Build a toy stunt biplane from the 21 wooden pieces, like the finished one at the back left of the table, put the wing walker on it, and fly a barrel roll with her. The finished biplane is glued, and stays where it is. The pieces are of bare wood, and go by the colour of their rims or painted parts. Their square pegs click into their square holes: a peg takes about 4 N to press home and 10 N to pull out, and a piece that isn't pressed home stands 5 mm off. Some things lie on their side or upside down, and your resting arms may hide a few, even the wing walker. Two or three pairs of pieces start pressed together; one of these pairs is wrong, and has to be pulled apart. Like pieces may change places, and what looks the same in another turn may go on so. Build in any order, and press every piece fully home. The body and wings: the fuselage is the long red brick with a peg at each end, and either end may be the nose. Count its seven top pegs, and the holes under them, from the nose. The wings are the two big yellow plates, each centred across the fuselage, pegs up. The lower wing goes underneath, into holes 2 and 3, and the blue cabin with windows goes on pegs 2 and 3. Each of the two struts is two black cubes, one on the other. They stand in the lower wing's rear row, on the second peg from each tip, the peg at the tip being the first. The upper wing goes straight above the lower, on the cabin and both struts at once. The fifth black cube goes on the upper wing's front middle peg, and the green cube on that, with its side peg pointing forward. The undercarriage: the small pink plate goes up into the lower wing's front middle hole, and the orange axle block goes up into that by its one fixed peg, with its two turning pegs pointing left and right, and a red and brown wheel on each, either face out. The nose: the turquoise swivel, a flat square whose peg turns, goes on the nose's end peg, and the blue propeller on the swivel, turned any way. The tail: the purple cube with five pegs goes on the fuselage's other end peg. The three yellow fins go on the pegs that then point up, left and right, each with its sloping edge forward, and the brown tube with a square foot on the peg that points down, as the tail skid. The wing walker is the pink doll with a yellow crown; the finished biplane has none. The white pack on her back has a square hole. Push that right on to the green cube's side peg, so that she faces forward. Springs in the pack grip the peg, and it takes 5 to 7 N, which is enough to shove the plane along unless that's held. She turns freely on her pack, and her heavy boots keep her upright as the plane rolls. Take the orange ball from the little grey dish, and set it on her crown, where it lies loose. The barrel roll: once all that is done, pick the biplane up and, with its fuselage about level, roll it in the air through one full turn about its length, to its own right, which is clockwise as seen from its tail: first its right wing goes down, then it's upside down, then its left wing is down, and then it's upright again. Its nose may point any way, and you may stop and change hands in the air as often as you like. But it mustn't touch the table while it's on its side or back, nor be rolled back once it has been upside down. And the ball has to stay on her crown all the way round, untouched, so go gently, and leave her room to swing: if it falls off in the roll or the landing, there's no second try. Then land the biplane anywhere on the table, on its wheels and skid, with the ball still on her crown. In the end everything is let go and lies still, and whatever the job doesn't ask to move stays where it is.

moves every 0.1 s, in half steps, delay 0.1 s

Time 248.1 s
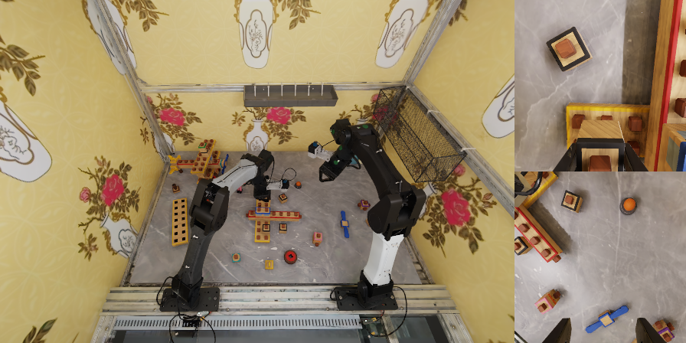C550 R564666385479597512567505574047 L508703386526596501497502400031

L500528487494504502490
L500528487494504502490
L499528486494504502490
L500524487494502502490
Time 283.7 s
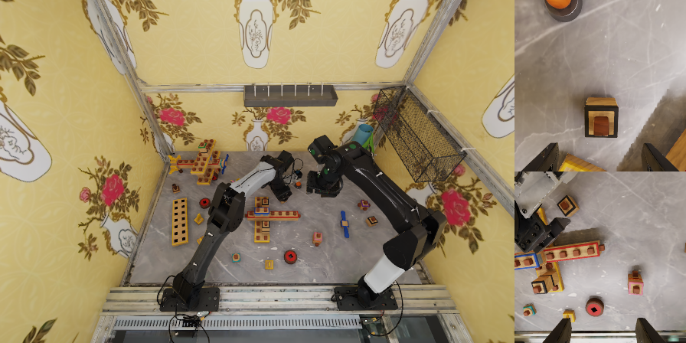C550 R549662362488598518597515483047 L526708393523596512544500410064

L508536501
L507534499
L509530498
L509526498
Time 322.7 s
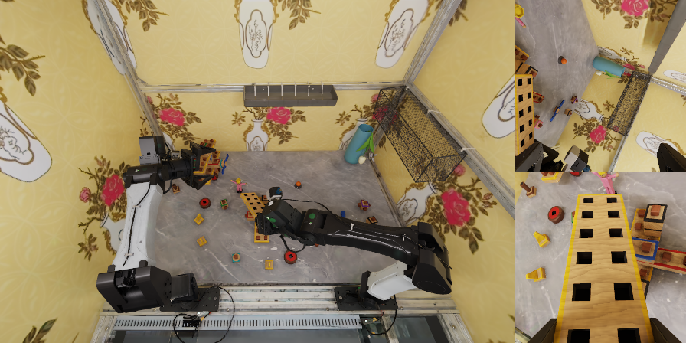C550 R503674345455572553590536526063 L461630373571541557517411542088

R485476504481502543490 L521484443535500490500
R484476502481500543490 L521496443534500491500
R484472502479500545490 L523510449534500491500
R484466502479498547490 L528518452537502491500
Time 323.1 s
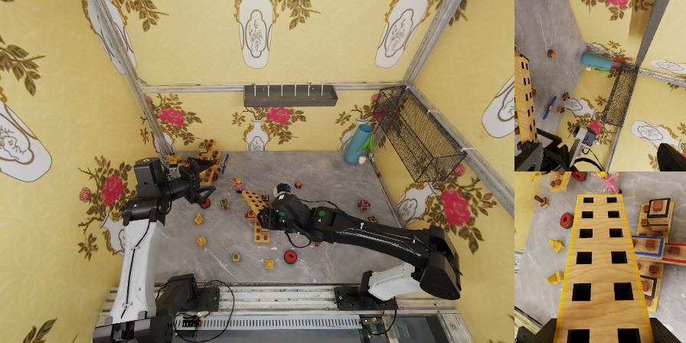C550 R505671346446568549583553518063 L464631358572528564510405530088

R484468502481498543490 L526518465534502491500
R487466500480496546490 L528526480535500490500
R488462497480494549490 L531530491538498490500
R488468497483494544490 L524526501534496491500
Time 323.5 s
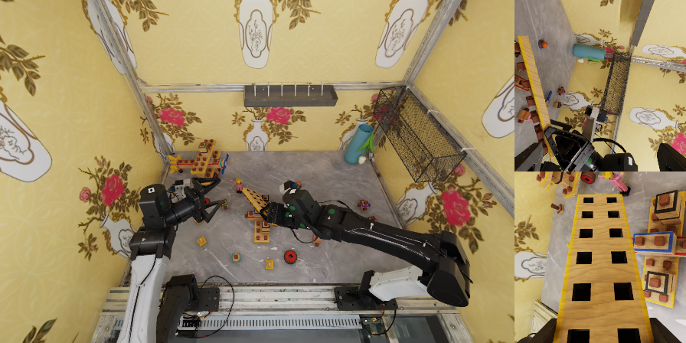C550 R507668346437563545574566511063 L469638349575518563506402520088

R489460496484492548490 L527522512533492487500
R491452495483492552490 L533514520538490483500
R499448493480490559490 L550520522535490480500
R501442489480488562490 L555514525533488477500
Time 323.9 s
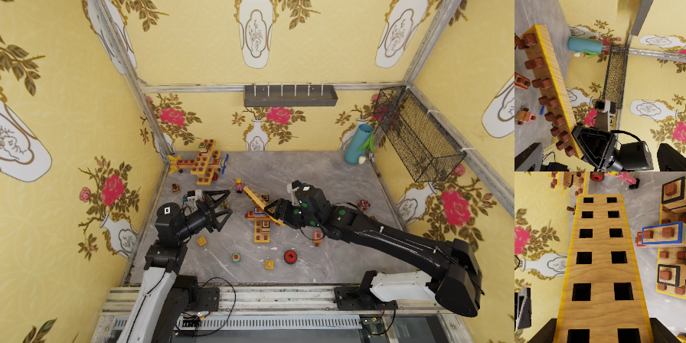C550 R510664346427554541560580501063 L478651346579509561501401514088

R504440482483484562490 L560494524530484471500
R503440478486480560490 L560484521530480466500
R494448479490480546490 L535470521528478470500
R485454484496482534490 L525464509524476466500
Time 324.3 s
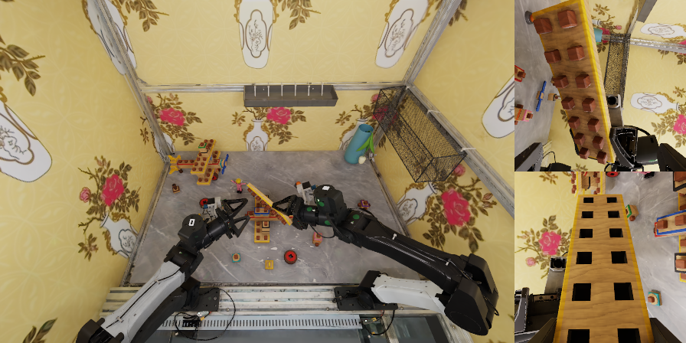C550 R515660345417541537542591494063 L491659346581504559495401513088

R479460489501484524490 L523464497521476463500
R482470494504486518490 L521468488520482467500
R485476497504488515490 L513472484514484466500
R488478497506490513490 L500472487510480467500
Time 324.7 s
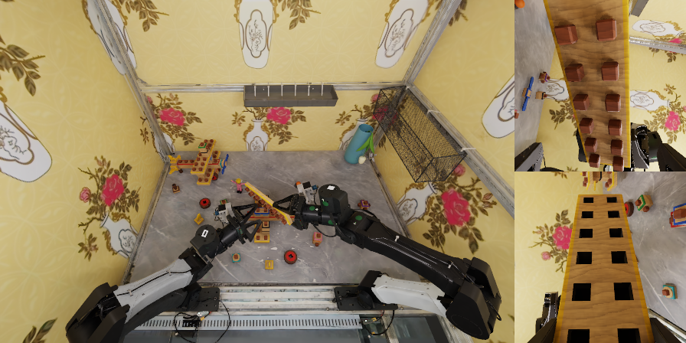C550 R514658344413536534535593492063 L498662344578495562486402510088

R489480499506490513490 L501470479510484467500
R489480499506492511490 L501472482509486470500
R489482499505492509490 L489472496509486475500
R490486500503494508490 L489468506508486478500
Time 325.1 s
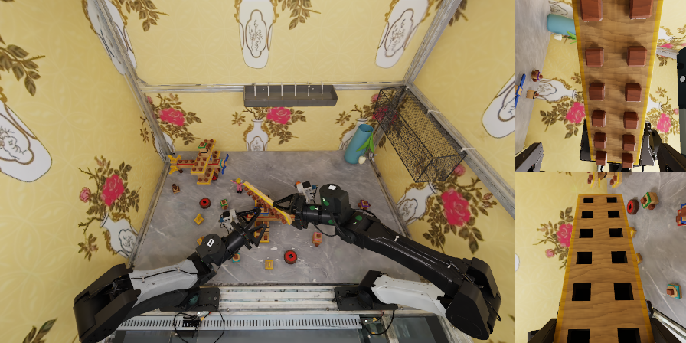C550 R513656343411532532532594494063 L502663340576490564478403510088

R493492501502496506490 L490462510511490481500
R497498502 L499468511509492485500
R498504501 L501466512509494485500
R501508502 L504460512510494484500
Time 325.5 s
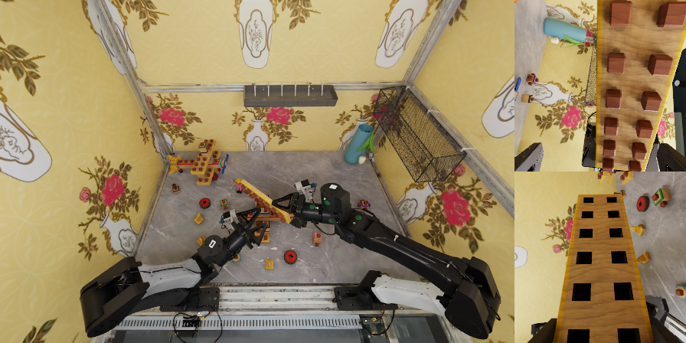C550 R512654343409529531529596497063 L502663342574488566476403510088

R501508502 L506456513510494484500
R501506502 L503458510510496484500
L498460507512496486500
L494464502510496487500
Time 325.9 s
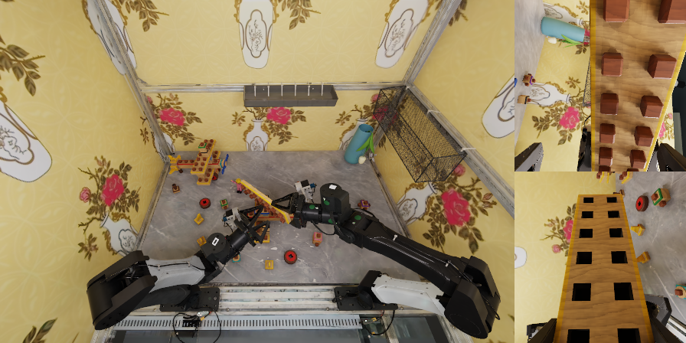C550 R512655343409529530530595496063 L504662343574487566474404509088

L492466503510494487500
L492468503509494488500
L492468503509494488500
L494472502510496490500
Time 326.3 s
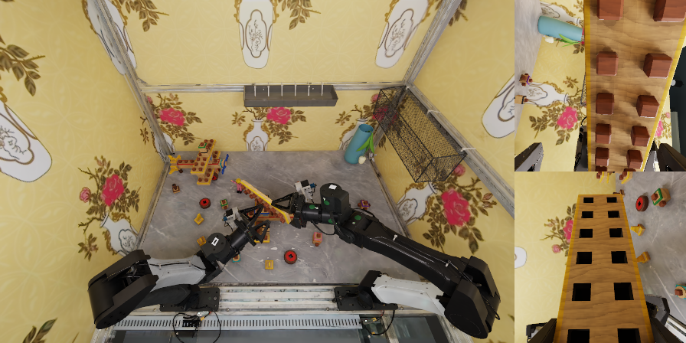C550 R512655343409529530530595496063 L504661343573485566473404508088

L496476501507496492500
L497484500506498495500
L499488498
L499494498
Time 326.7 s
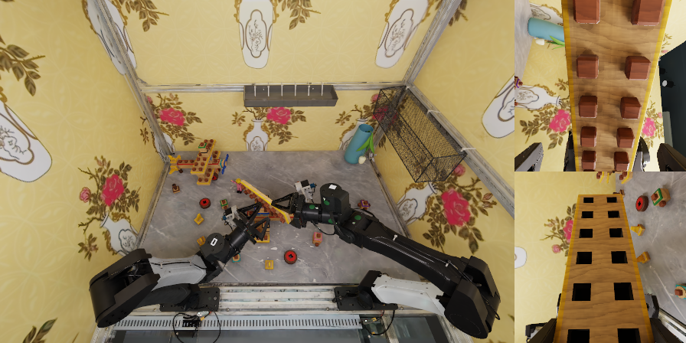C550 R512655343409529530530595496063 L503658344571480568469405505088

hold
hold
L502504499
L502504499
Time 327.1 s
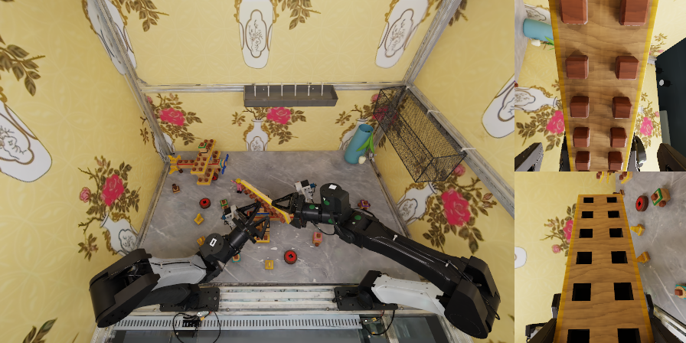C550 R512655343409529530530595496063 L503657344571479568469405504088

L502504499
L502504499
L502504499
L502504499
L502504499
L500504500
L512500506
L524494511501500502500
L530490519
L528488526
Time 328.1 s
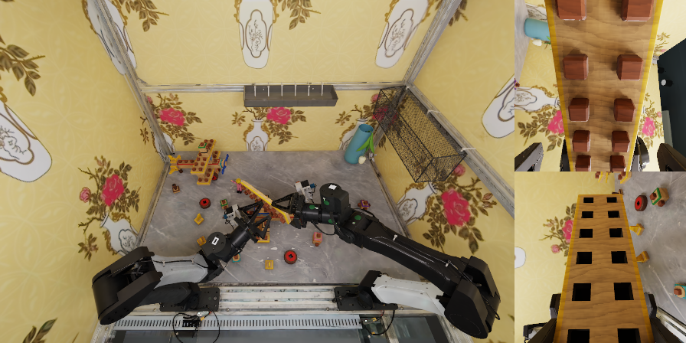C550 R512655343409530530530595496063 L505657345571480567470405504088

L523488525
L519488524
L515488519
L510486515
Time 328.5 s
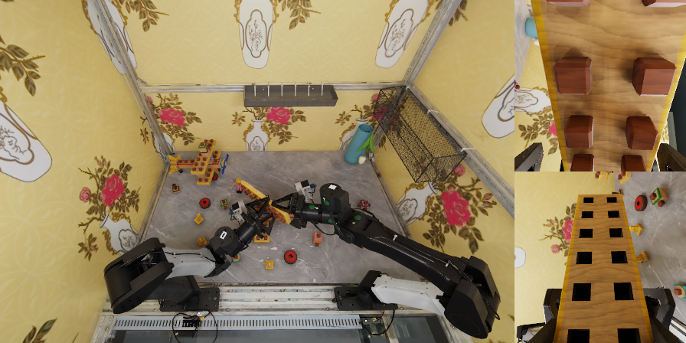C550 R512655343409530530530595496063 L510657348572482567471404505088

L508486514
L510488515
L506492511
L501496504
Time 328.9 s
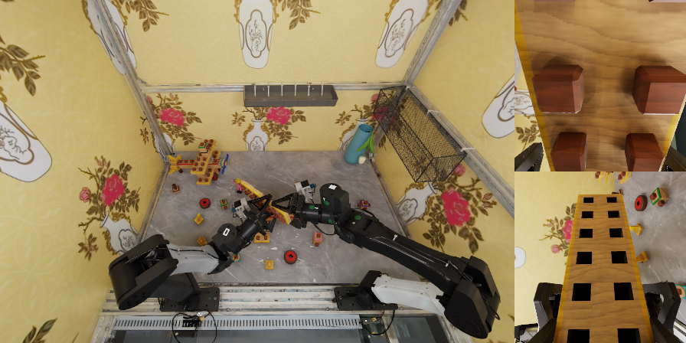C550 R512655343409530530530595496063 L512656350571481567471404504088

L496500498502500499500
L496500498502500499494
L496500498502500499494
L494500499502500499460
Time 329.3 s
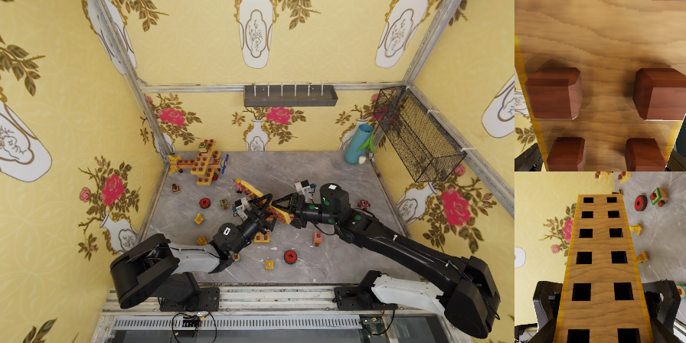C550 R512655343409530530530595496063 L512656350571481567471404504083

L496498501502500499460
L494500499502500499460
L497502500500500500460
L497502500500500500460
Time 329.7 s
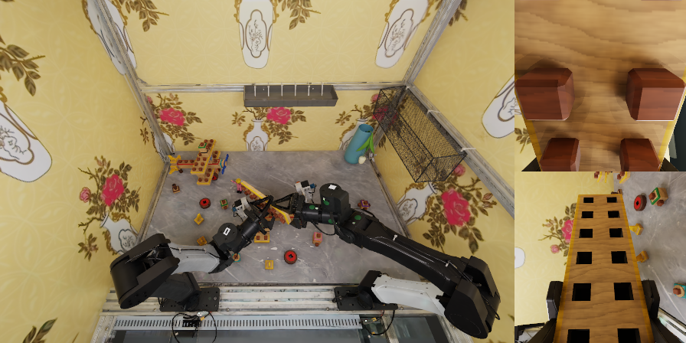C550 R512655343410530530530595495063 L512655350571480567470405504063

L497502500500500500460
hold
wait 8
R500498500500500500517
R500500500500500500517 L500500500
